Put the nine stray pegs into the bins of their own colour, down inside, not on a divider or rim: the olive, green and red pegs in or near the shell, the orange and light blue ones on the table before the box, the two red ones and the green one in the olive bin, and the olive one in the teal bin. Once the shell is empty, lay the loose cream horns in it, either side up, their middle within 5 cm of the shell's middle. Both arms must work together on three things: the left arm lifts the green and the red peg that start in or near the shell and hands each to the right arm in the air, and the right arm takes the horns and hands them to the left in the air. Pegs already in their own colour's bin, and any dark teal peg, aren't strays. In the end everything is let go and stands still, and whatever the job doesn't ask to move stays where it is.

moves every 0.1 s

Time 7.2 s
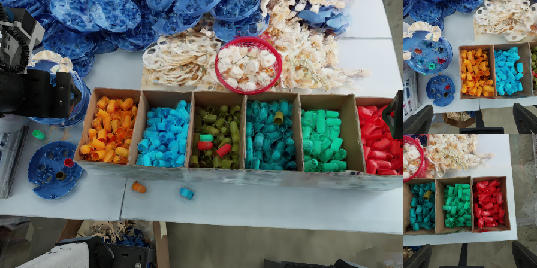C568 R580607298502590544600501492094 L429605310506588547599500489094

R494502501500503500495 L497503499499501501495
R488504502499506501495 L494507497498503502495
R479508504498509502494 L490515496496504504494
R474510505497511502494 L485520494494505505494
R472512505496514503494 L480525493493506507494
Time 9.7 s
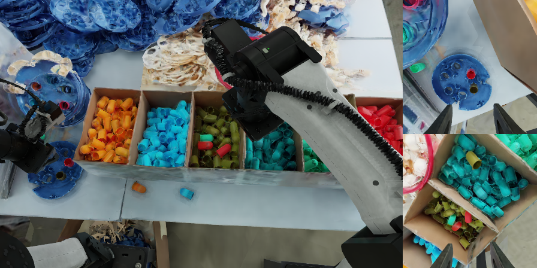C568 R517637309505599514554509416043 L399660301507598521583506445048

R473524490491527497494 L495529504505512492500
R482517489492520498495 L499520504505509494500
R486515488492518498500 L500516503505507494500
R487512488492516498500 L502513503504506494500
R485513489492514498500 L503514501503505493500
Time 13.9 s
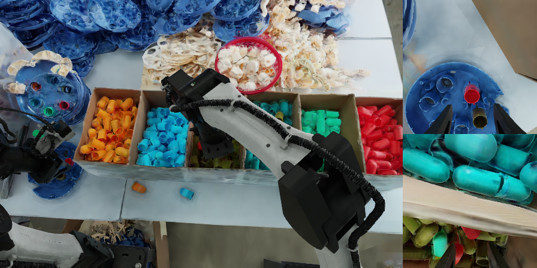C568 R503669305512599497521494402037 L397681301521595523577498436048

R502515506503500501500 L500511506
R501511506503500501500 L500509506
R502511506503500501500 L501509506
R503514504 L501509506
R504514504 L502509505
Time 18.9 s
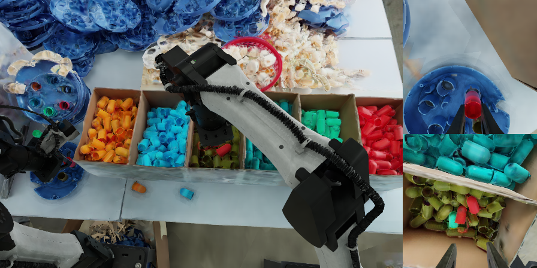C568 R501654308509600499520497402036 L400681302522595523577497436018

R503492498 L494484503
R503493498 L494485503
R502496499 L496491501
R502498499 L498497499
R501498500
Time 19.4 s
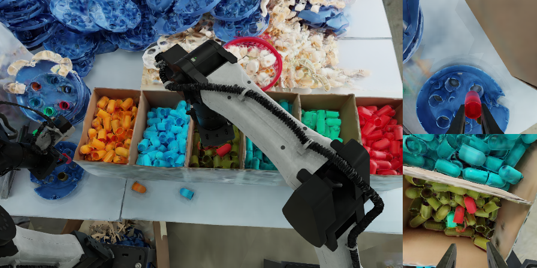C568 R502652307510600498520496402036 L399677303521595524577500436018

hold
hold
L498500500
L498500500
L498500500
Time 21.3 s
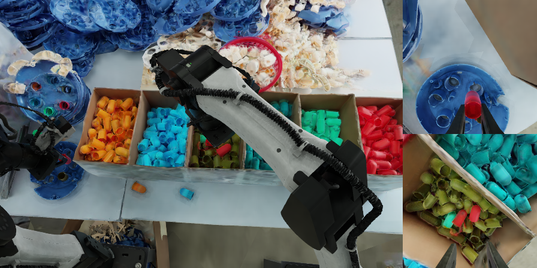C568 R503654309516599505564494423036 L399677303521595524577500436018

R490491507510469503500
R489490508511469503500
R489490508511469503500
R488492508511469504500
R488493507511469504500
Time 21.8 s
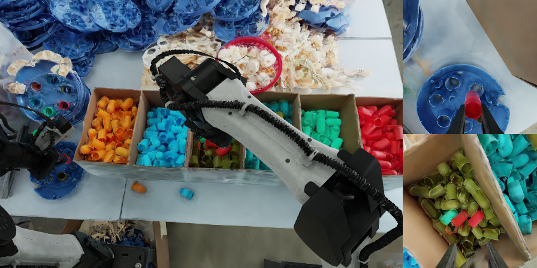C568 R502655310514598514586495449036 L398677303520595524577500436018

R487492508511469504500
R486491508512469505500
R485490508512468505500
R486490507512468505500
R485490508512468506500
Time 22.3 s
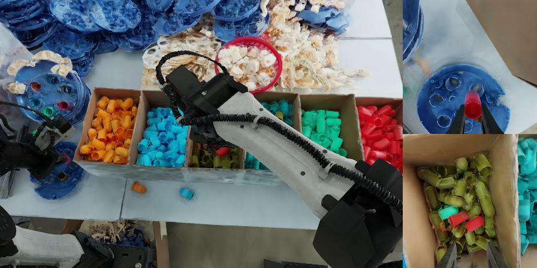C568 R503656310509598520597496478036 L398677303520595524577500436018

R484490508512468506500
R484490508511469506500
R483490508511469507500
R484490507510469508500
R483491505509468509500
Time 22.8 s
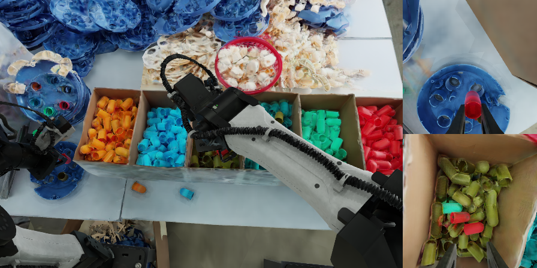C568 R502658309501597526598494517036 L398677303520595524577500436018

R483490506509468510500
R483489507509468510500
R483489507509468510500
R482489506508468510500
R483489505508468510500
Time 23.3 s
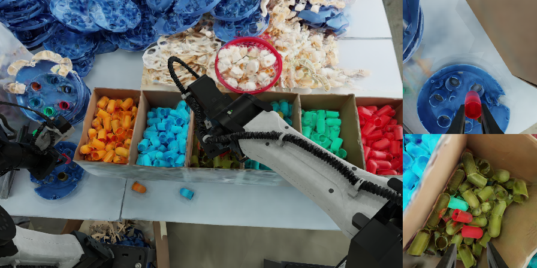C568 R502660309491596525587495549036 L398677303520595524577500436018

R483489505508468510500
R483489504508467510500
R483488503508467510500
R483489502508467510500
R483488503508467511500
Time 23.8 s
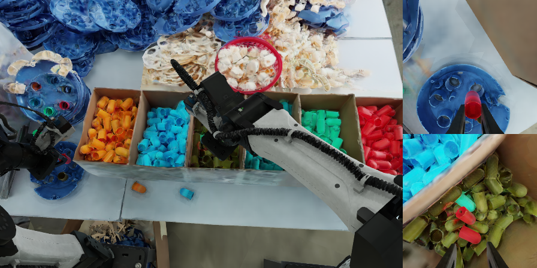C568 R501662309483596520565496576036 L398677303520595524577500436018

R483488503508467511500
R483488503508467511500
R484490502507467510500
R484492501507468509500
R484494502506468508500
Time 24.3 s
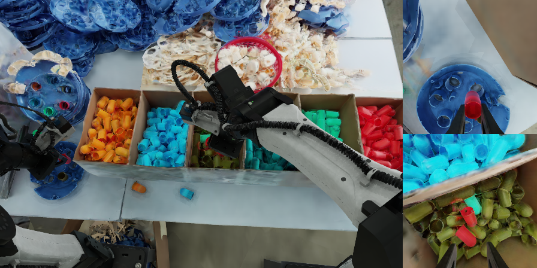C568 R501662309475596515535495594036 L398677303520595524577500436018

R485495503505473508500
R485497505504479507500
R486497504502486507500
R486495503502490507500
R486494502501493508500
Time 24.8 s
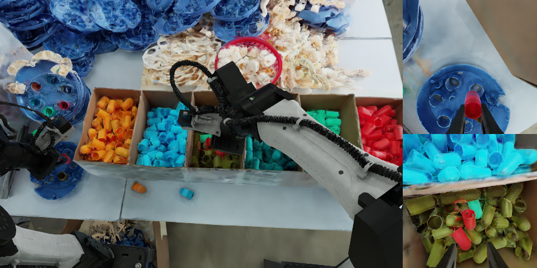C568 R501662309472595512517492598036 L398677303520595524577500436018

R487494502501495508500
R487494502501496508500
R487494502501497508500
R489494502500498507500
R491495503501498506500
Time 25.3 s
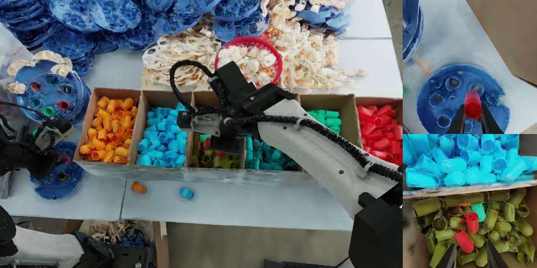C568 R499662308468594510515495599036 L398677303520595524577500436018

R493496504502499504500
R495497505502499503500
R496498504
R498499503
R499499502
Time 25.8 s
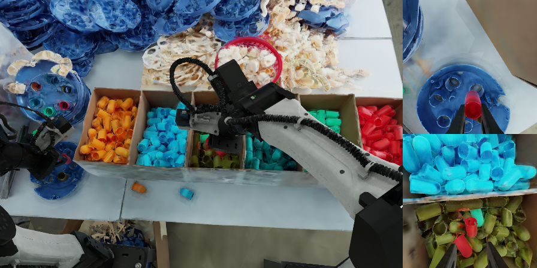C568 R497661309465593510514494599036 L398677303520595524577500436018

hold
hold
hold
R499504502500500500495
R497508503500498501495
R496515505499498501494
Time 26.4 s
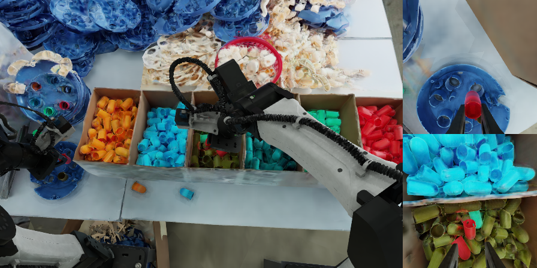C568 R497662310464593511513494599031 L398677303520595524577500436018

R496519505499497501500
R498515504
R498514502
R498514500499499501500
R499513499
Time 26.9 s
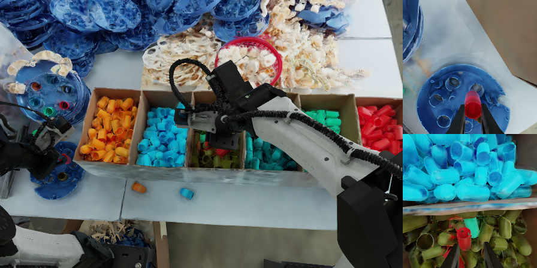C568 R495666313463592511511493599029 L398677303520595524577500436018

R500516496
R501517495497500499500
R502515494497500499500
R503517492496500499500
R503518491496500498500
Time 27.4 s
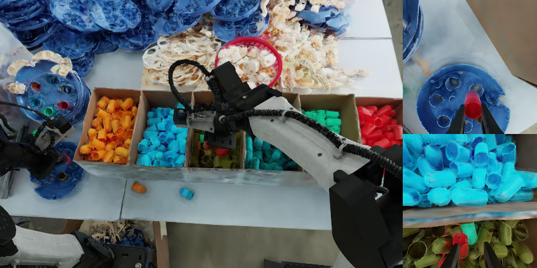C568 R494668314462592511511493599029 L398677303520595524577500436018

R503519490496500498500
R504520489496500498500
R505518489496500498500
R504517489495500498500
R505516488495500497500
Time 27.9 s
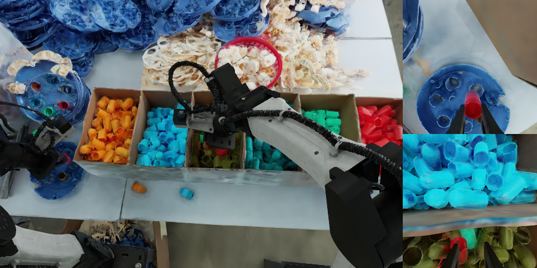C568 R494670314461591511511492599029 L398677303520595524577500436018

R506516488495500497500
R506515488495500497495
R506515488495500497495
R507514489496500496492
R507513490496501496492
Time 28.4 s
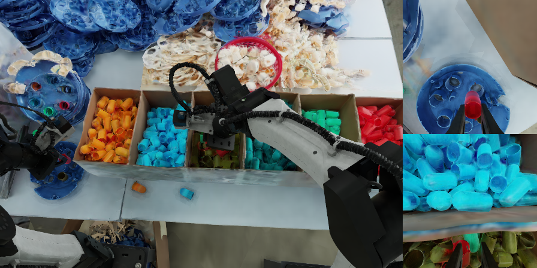C568 R493671314459591510510494599020 L398677303520595524577500436018

R508512491496501495492
R509510493497501495492
R509509495498501495493
R509509495498501495495
R509508496498501495495
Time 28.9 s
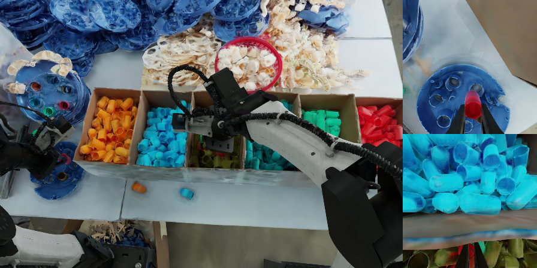C568 R492671312459591508509495599005 L398677303520595524577500436018

R510508497498502495495
R510507499498502495500
R511506500499502495500
R511506500499502496500
R510506500499502496500
R510506500499502496500
R510506500499502496500
R510506499499502496500
R510506499499502496500
R510506499499502496500
R510506499499502496500
R510506499499502496500
R510506499499502496500
R510506499499502496500
R510506499499502496500
R510506499499502496500
R510506499498502496500
R510506499499502496500
R508500498498502495500
R505495496496502494500
R509488494496500495500
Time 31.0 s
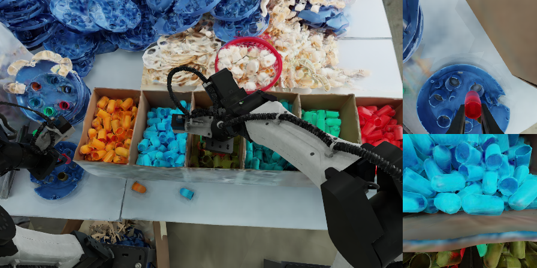C568 R492671312460591508509496600000 L398677303520595524577500436018

R513481491495497496500
R516473490496495498531
R518465492497495500531
R517462495498496501519
R511458498500497503500
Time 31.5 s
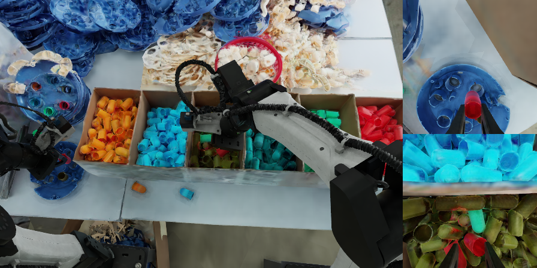C568 R501670311467595502508501600031 L398677303520595524577500436018

R500460496502497506500
R488458501506495509500
R486459503507496510500
R485460504507496510500
R485460505507496511500
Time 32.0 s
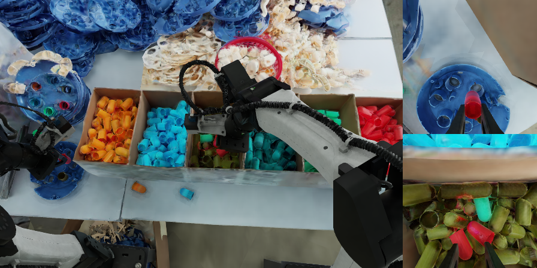C568 R503670309470595498508504600031 L398677303520595524577500436018

R485460505507496511500
R484462507507497511500
R483467509507498511500
R485478507505498509500
R489490503502499506500
